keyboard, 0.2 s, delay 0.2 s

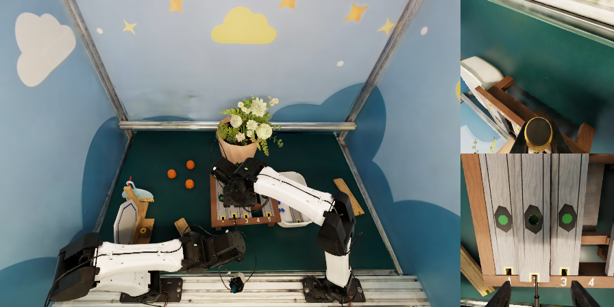R 38 735 380, -5 98 18, 100 4 6, 60. L 39 789 239, 50 78 37, -81 57 -13, 19. Camera 890, 1 77 64, 100 -2 0

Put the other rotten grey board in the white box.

R> f6 s1 L> x18
